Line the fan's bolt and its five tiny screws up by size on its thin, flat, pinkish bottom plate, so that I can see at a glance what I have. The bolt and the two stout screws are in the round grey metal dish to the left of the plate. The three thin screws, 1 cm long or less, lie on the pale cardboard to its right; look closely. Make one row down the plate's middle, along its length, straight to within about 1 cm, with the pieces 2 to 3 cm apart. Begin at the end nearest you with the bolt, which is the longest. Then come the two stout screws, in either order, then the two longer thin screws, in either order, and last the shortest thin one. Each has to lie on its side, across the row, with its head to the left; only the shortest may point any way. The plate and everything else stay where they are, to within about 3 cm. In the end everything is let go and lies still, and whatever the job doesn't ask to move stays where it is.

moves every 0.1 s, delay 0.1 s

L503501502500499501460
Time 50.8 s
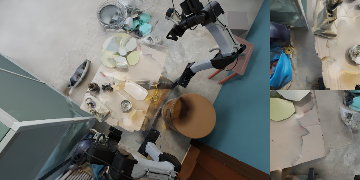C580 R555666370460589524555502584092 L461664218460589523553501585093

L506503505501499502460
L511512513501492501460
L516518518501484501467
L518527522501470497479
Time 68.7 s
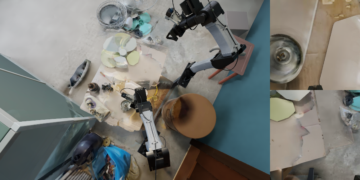C580 R555666370460589524555502584092 L495716272466590526551494586006

L529504517494564505495
L531506518495565504495
L532509518495565504495
L532512518495566503495
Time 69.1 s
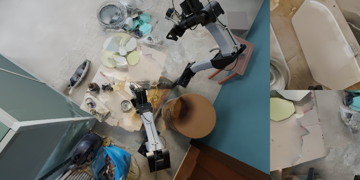C580 R555666370460589524555502584092 L502718277481591537591502541006

L530515518495563502495
L528511521497561501495
L524503523501554501495
L521500523503548500495
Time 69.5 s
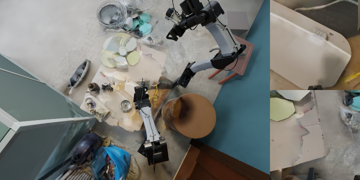C580 R555666370460589524555502584092 L511725280502595532598504482006

L516504519504537500495
L513509517504528499495
L509508513504518499495
L506504512505511498495
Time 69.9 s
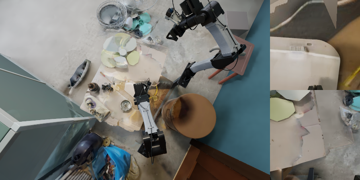C580 R555666370460589524555502584092 L514729282513595528586504449006

L504498511505506498495
L505498508503503497495
L505499506502502497495
L504499506502502497495
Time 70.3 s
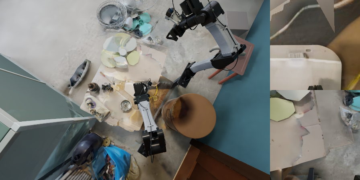C580 R555666370460589524555502584092 L515730284514594530583506444006

L504499506502501497495
L504499506502501497495
L504499506501501497495
L504499505501501497495
L504499506502501497495
L504498506502501498495
L504498505502501497495
L503498505502501497495
L503498505502501498495
L504498505502501498495
L504498505502501498495
L503498505502501497495
L503498505502501497495
L504498505502501498495
L504498505502501498495
L503498505502501498495
L503498505502501498495
L503498505502501498495
L503498505502501498495
L503498505502501498495
L503498505502501498495
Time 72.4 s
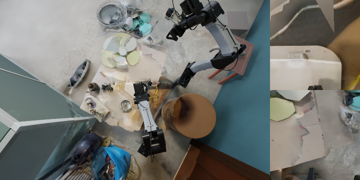C580 R555666370460589524555502584092 L515730284514594530583506444006

L503498504
L502499503
L501499503
L501499503
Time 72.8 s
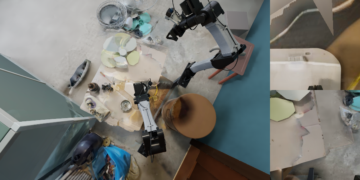C580 R555666370460589524555502584092 L515730285515594531582505443006

L501500502
L500499502
L500504498497500499495
L501510494494500499495
L501512494493500499495
L500511497495500499495
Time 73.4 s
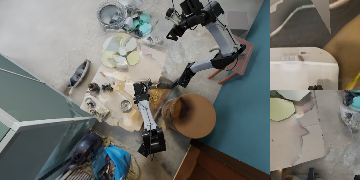C580 R555666370460589524555502584092 L516732283517595527582502443006

L499509499496499500495
L499509499497500500495
L499509499497499500495
L499510499496499500495
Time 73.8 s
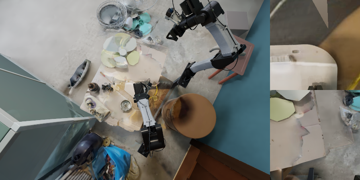C580 R555666370460589524555502584092 L516736282518596522582498443006

L499511498496500500495
L499513497495500500495
L499517496494499500495
L499521494493499500495
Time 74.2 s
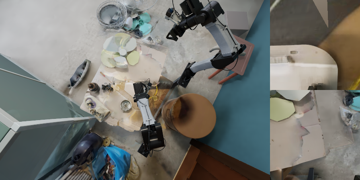C580 R555666370460589524555502584092 L516737282518596521582497443006

L499521494493499500495
L499521493493499500495
L499520493494500501495
L499521493494500501495
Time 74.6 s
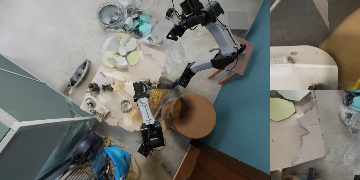C580 R555666370460589524555502584092 L516737282519596520582496443006

L499520493494499501495
L499520493494499500495
L499521493494499501495
L499520493494499501495
L499520493494499501515
L499520493494500501515
L498521493494499501512
L496521493494499502500
L495521493494499503500
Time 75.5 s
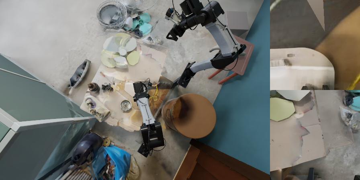C580 R555666370460589524555502584092 L518736282521596520582494443019

L495521493494499503500
L494495500502499504500
L493469508511499505500
L493461507512499505500
L494457503510499505500
L487457493506494505500
L478457487503489505500
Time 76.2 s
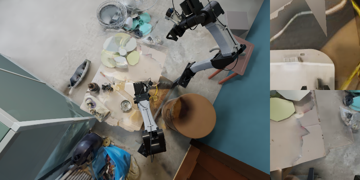C580 R555666370460589524555502584092 L517728283519594528582501443020

L459456483501478506500
L443459481499468508500
L436470476495461508500
L434479473493459508500
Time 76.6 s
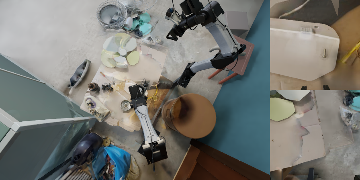C580 R555666370460589524555502584092 L507718276511596527591501460020

L436488472491460506500
L437492473490461505500
L447506478489466504500
L456521482487470502500
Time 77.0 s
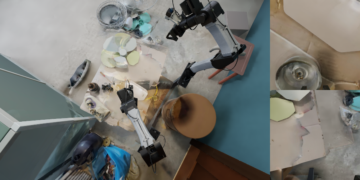C580 R555666370460589524555502584092 L489716267500598519600501497020

L472528487489479501500
L482527493492485501500
L488517497496491503500
L492513495497493503500
